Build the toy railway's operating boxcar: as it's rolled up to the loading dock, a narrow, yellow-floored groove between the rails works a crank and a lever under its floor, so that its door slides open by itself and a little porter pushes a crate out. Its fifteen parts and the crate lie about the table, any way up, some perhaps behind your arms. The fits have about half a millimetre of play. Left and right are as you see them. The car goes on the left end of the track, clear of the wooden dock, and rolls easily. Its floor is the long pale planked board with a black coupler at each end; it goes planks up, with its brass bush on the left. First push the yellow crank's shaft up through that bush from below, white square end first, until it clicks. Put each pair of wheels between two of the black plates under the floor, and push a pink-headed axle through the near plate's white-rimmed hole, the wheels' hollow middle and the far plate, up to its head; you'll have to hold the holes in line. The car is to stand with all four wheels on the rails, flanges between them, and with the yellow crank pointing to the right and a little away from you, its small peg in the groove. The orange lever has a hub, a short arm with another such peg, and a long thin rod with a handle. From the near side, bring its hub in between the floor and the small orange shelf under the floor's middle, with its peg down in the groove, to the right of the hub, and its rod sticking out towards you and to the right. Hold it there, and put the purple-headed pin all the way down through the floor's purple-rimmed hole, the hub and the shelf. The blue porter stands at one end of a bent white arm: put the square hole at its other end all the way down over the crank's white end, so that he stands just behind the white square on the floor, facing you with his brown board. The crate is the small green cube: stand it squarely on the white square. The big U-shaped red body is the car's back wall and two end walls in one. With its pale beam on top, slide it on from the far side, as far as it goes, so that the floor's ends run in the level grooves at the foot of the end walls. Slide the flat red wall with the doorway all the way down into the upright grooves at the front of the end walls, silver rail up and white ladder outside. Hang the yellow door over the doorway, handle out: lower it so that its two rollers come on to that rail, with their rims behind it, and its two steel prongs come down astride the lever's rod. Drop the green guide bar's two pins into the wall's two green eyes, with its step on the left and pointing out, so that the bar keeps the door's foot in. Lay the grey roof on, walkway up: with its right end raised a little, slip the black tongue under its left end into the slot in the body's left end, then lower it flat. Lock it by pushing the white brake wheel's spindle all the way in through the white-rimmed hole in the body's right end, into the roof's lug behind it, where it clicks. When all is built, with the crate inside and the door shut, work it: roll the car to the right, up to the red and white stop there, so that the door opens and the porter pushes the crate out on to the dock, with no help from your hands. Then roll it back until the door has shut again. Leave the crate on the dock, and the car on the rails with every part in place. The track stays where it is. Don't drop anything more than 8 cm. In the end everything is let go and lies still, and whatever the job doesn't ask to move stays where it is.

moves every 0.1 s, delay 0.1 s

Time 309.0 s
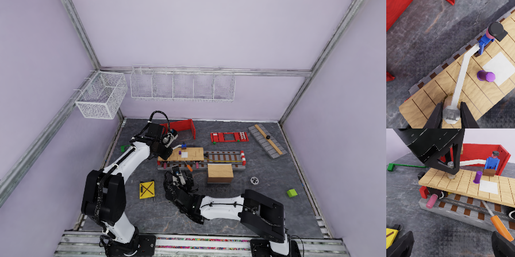C550 R479689338469538587595502532089 L472688367530587539578500438030

L500498500
L501496501
L501496501
L500496501
L500496501
L500496501
L501496501
L500496501
L500496501
L500496501
L501496501
L501496501
L501496501
L500496502
L500496501
L500496501
L501497501
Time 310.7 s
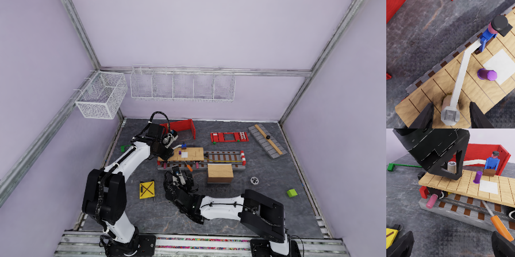C550 R479689338469538587595502532089 L472689366530588538578500438041

L500498502
hold
hold
hold
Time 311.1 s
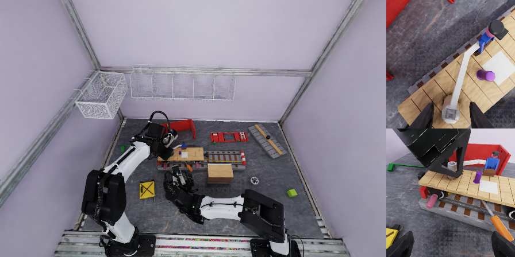C550 R479689338469538587595502532089 L472688367530587538578500438041

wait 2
R514499505498502497500 L497497495499500500500
R529498511495505493500 L495492490497500500500
R553487521493511494496 L491485484497500501500
R572476529492516496500 L488479481497500501500
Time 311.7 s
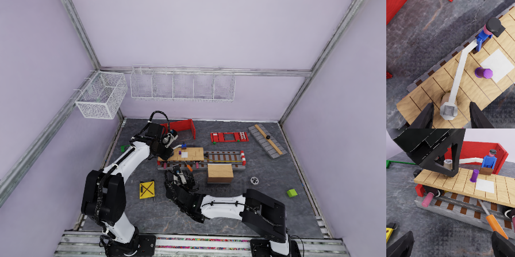C550 R485688340474541587596499529089 L472687365530588537578499438041

R587475530492520499494 L485471476496498501500
R592482526491521499500 L484467472494498502500
R596496517490522498495 L486455466497493502500
R597504512489523498500 L488445461500489503500
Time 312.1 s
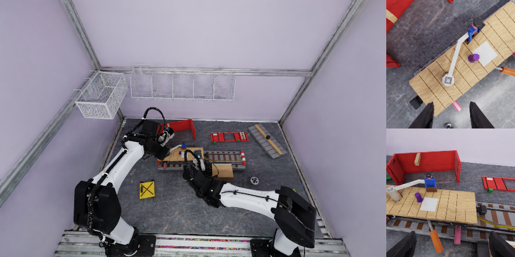C550 R508677350490545589599503510083 L469677360530588537580498439041

R598511505489524498495 L487460451504483501500
R599513501489525500500 L486478446507479500500
R599518494489526501494 L485517446501480500500
R598521489489527501500 L484543455497482501500
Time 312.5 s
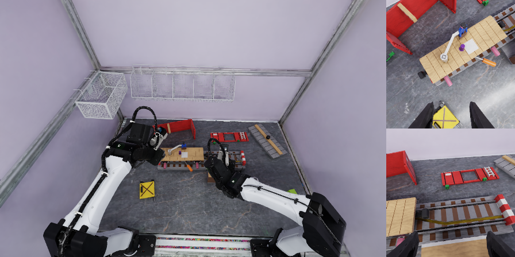C550 R539676353512552585598505483077 L465661345527584548587501450041

R595526483489528502494 L486547473495485502500
R593530478490529502500 L488541484495489503500
R591534471490530503494 L492521496499493502500
R589536467490532503500 L494510502501495502500
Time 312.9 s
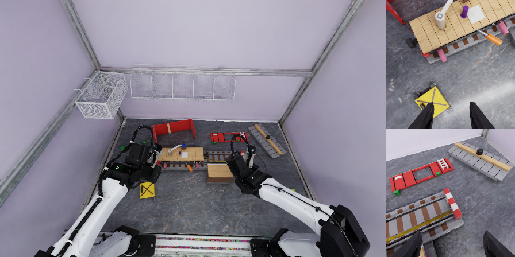C550 R570681350534559573588506454070 L462673333521587545592498460041

R585538462491534504494 L495506504501496502500
R582540458492535504495 L495507503500497503500
R578543452492537505495 L495507503500497503500
R574543449493539505500 L495508502500498503500
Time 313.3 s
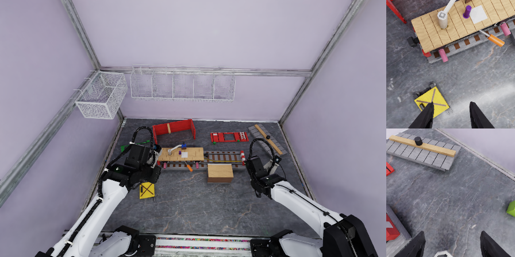C550 R597691339555566552565505425063 L462673333521586546592498462041

R562539452494537504500 L497508501500498502500
R552537455494534504500 L498507500
R535531463494525503500 L499503501
R524524470495518502500
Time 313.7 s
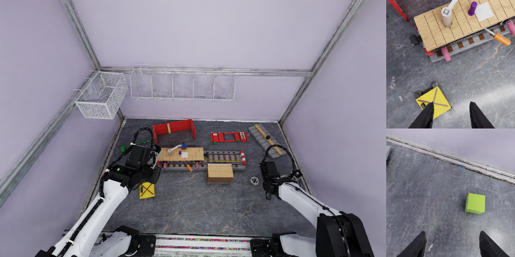C550 R619702325567570523528504404061 L461675334518586547593500464041

R511515479496510501500
R506512484495506500500
R503510486495503499500
R503510486494502499500
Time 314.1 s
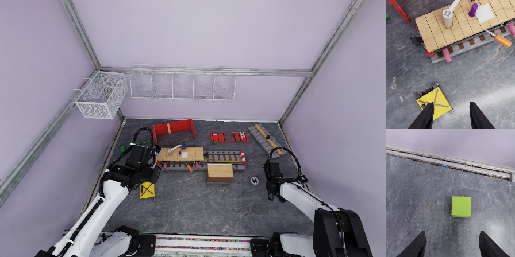C550 R621703323568571519522505403061 L461675334518586547593501464041

R503508486495502499500
R503508486495502499500
R503507488495502499500
R502505492496501499500
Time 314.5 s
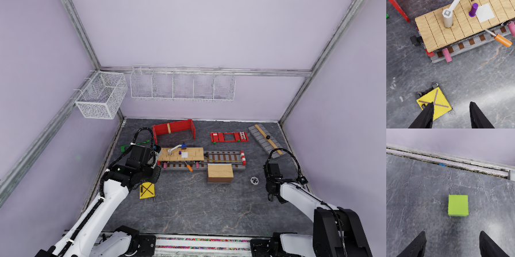C550 R621705321568572517521503402061 L461675334518586547593501464041

R502502495
R501500497
R501499499
R501498500
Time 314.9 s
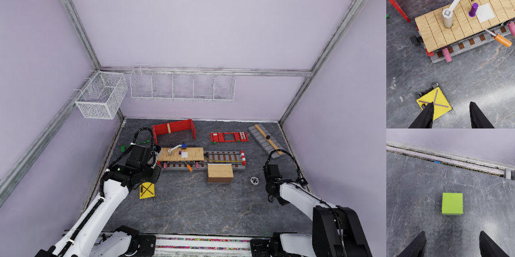C550 R621706320568572515520501402061 L461675334518586547593501464041

R501498500
R501498500
R501498501
hold
R508504509504501501505
R515510518508502502505
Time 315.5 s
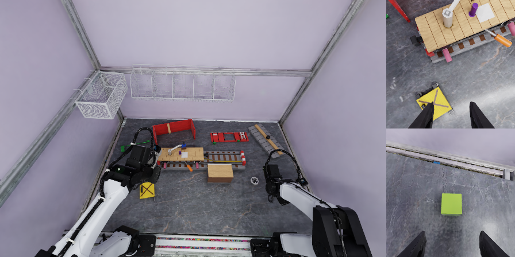C550 R622706320568572514520501402062 L461675334518586547593501464041

R520517517506501501500
R519522515502498501500
R512521510499496502500
R508517507498495503500
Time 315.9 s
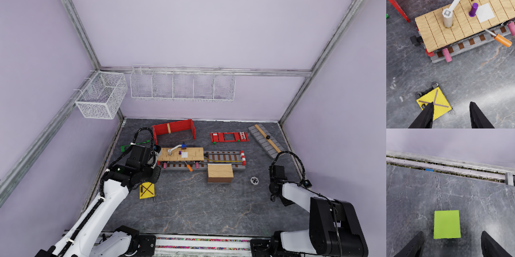C550 R629711320570571511514502401065 L461675334518586547593501464041

R501511507499495503500
R498507508500495503500
R496505508501496503500
R496504507501496503500
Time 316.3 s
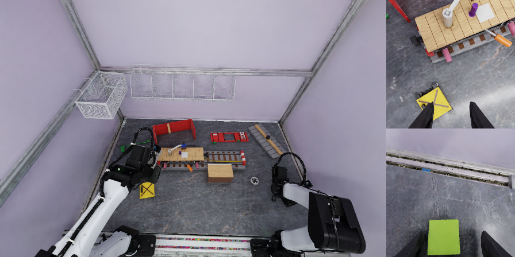C550 R631713320570571511516500401065 L461675334518586547593501464041

R496505506501497503500
R496505505501497503500
R497504504500498502500
R498503503
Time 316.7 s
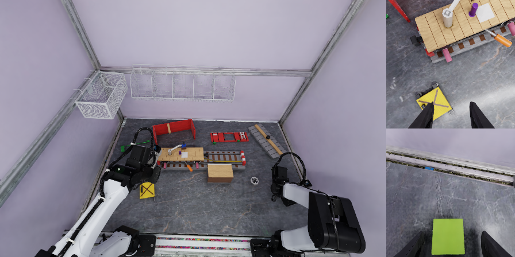C550 R631714321568572513517501402065 L461675334518586547593501464041

R499501502
R499500502
R500498502
R500498502
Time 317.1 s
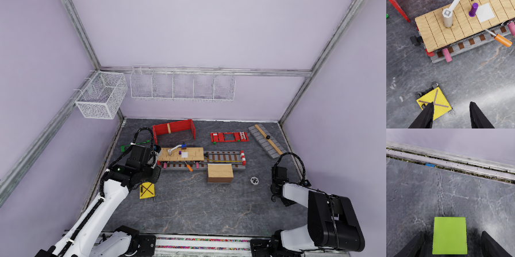C550 R630715321567573513518500402065 L461675334518586547593501464041

R500498502
R500498502
R500498501
R500498501
R500498501
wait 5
R501499500501500500460
